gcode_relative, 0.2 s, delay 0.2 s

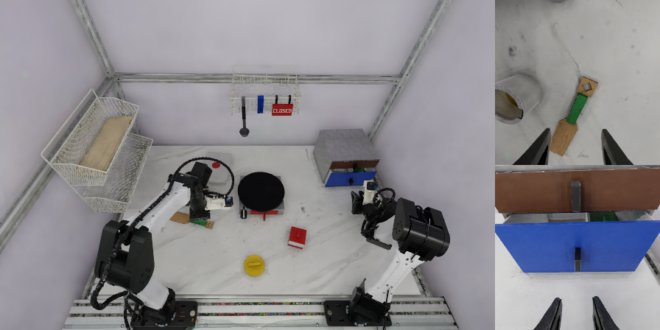R 423 -416 63, 95 6 -30, 6 -100 -1, 31. L 307 203 106, 17 -7 -98, -98 -11 -16, 45. Camera -126 54 890, 65 -1 -76, 0 -100 1

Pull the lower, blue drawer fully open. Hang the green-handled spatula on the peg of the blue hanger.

T1 G91 G1 X0.0 Y0.0 Z0.0 A0.0 B0.0 C0.0 S32.1
T2 G91 G1 X4.6 Y7.0 Z-5.3 A1.6 B1.3 C-3.3 S45.7
